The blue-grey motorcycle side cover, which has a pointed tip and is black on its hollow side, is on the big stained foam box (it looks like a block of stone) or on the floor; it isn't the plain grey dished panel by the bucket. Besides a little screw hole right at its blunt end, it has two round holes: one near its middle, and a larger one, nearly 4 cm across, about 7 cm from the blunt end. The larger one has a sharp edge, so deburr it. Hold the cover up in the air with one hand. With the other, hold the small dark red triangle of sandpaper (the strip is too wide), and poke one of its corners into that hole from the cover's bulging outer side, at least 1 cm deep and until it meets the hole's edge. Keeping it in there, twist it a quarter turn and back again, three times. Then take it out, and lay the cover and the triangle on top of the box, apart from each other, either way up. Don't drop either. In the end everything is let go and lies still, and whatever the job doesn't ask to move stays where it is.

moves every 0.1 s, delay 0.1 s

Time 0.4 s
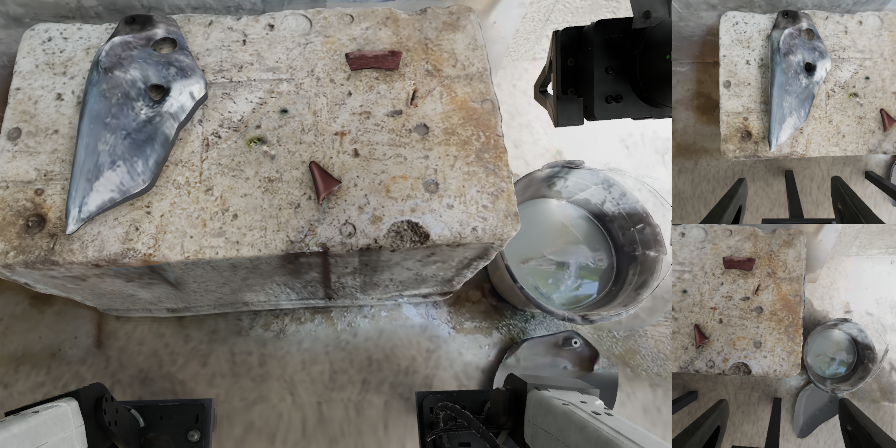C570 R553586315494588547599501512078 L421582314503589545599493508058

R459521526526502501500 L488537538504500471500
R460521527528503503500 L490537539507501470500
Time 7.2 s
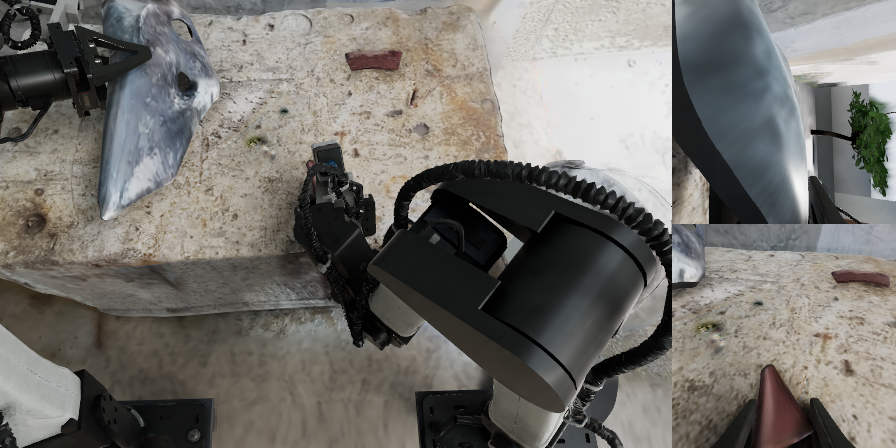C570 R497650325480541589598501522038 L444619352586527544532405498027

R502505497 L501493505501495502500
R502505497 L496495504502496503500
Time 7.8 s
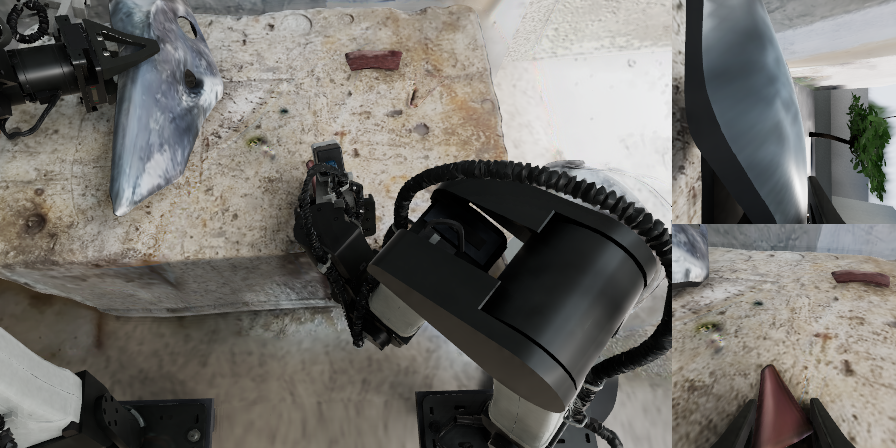C570 R497650325480541589598501522038 L445618353585528545532405500026

R502505497 L498496502503498502500
R502505497 L498497502
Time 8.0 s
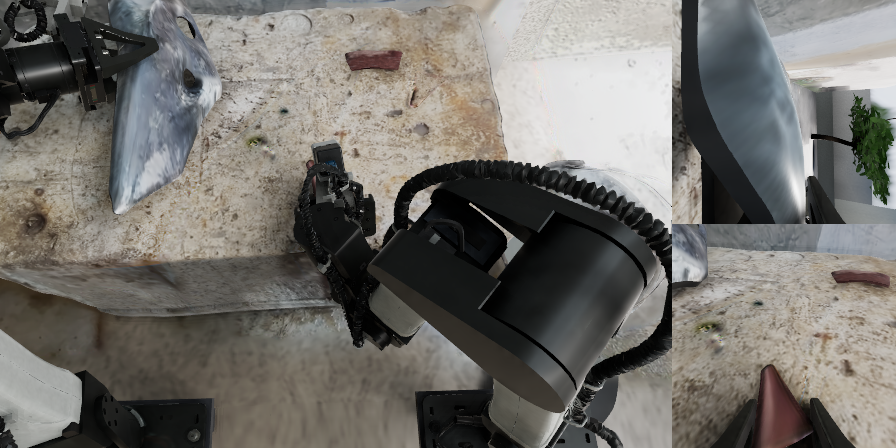C570 R497650325480541589598501522038 L445618353584529546533406500026

R502505497 L499499501
R502505497
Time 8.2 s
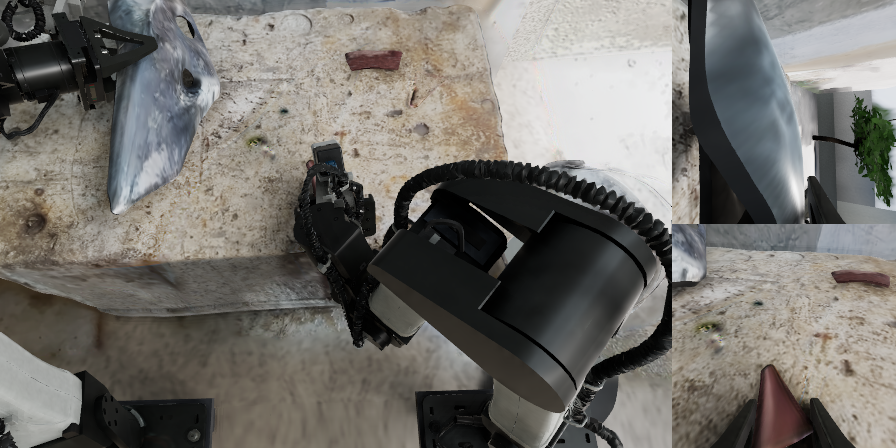C570 R497650325480541589598501522038 L445617353583529547533406499026

R502505497
R502505497
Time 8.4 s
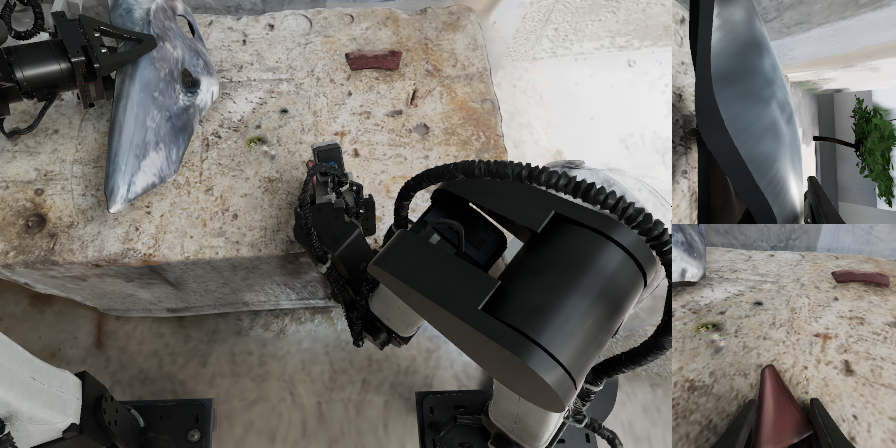C570 R497650325480541589598501522038 L445617353583529548534406498026

R502505497
R502506497
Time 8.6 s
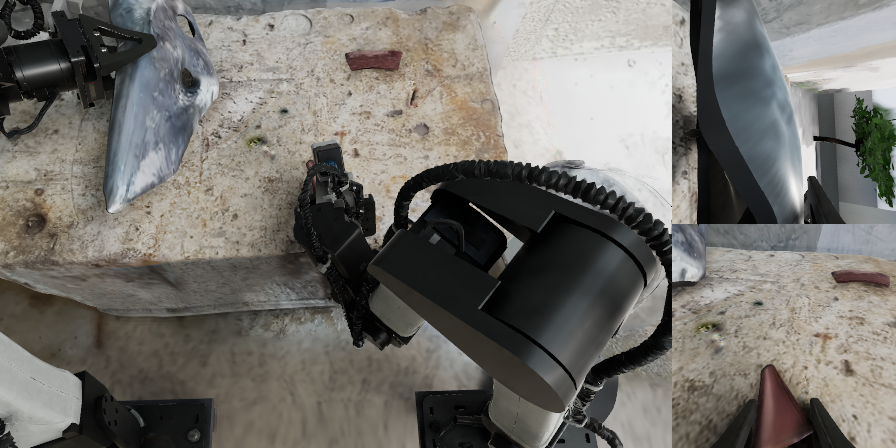C570 R497650325480541589598501522038 L445617353583529548534406498026

R502505497 L500501499499501500474
R502505497 L500501499499501500474
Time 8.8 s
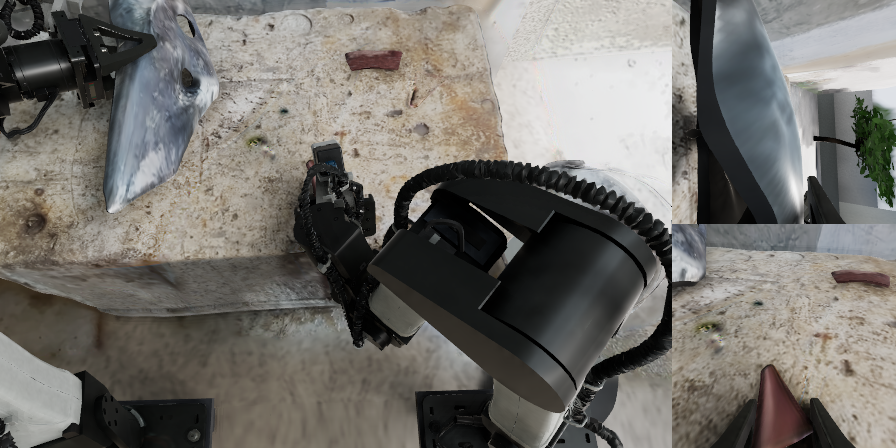C570 R497650325480541589598501522038 L445617353583528548534406498022

R502505497 L500501499499500500483
R502505497 L501501499499501500483
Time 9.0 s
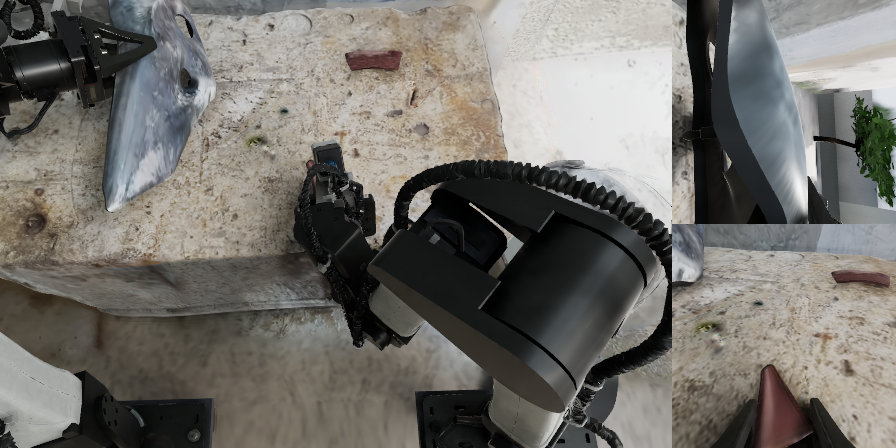C570 R497650325480541589598501522038 L445617353583528548534406497018

R502505497 L500501499499500500483
R502504497
